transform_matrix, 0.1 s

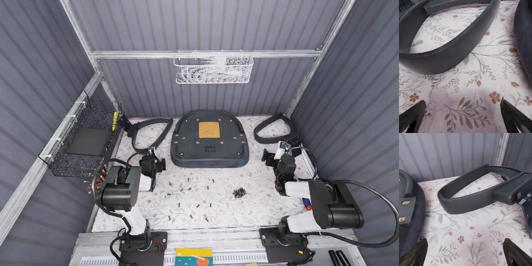R 377 -344 104, 94 -18 -30, -21 -98 -6, 90. L 395 313 27, 85 10 -52, 7 -99 -8, 90. Camera -126 63 881, 64 -1 -77, -3 -100 -1
right matrix: 0.283 -0.205 0.937 0.377 -0.118 -0.977 -0.179 -0.344 0.952 -0.060 -0.300 0.104; gripper: 0.090
left matrix: 0.529 0.074 0.845 0.395 -0.026 -0.994 0.103 0.313 0.848 -0.077 -0.524 0.027; gripper: 0.090

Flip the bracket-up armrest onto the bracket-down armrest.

left matrix: 0.562 0.031 0.827 0.399 -0.050 -0.996 0.071 0.313 0.826 -0.081 -0.558 0.041
